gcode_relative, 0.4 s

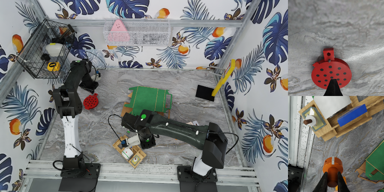R 117 -39 142, -2 -2 -100, 95 32 -3, 17. L 470 331 71, -2 0 -100, -34 -94 0, 0. Camera -116 -43 903, 56 3 -83, 3 -100 -1

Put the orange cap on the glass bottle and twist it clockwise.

T1 G91 G1 X-48.7 Y46.4 Z-2.8 A0.1 B0.1 C21.3 S3.6
